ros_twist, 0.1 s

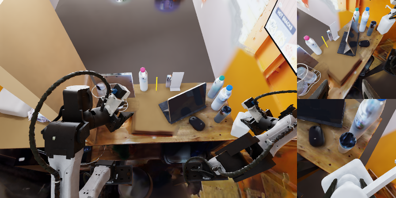R 192 -401 202, 56 21 -80, 54 -83 16, 32. L 178 113 373, 50 -65 -57, -79 -61 0, 51. Camera -83 34 894, 49 0 -87, -3 -100 -2

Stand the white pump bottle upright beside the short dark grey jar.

right_twist: {linear: {x: -0.002, y: 0.001, z: -0.032}, angular: {x: 0.02, y: 0.00, z: 0.02}}
right_gripper: {position: 0.000}
left_twist: {linear: {x: 0.000, y: 0.000, z: 0.000}, angular: {x: 0.00, y: 0.00, z: 0.00}}
left_gripper: {position: 0.052}
